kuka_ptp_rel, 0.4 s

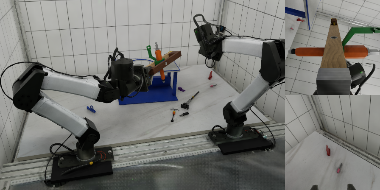R joints 20 61 52 -27 54 44, 312 -337 266, 72 -60 -34, -69 -70 -22, 31. L joints -77 49 24 25 -33 -105, 157 23 266, 72 -70 -1, 18 17 97, 24. Camera -759 259 685, 85 -19 -49, -22 -98 0

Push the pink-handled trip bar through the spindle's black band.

R: PTP_REL {A1 -7.59, A2 7.43, A3 -0.28, A4 0.54, A5 -0.65, A6 4.43}
R: GRIP(36.5)
L: PTP_REL {A1 -0.01, A2 0.33, A3 0.19, A4 0.19, A5 -0.03, A6 0.72}
L: GRIP(0.0)
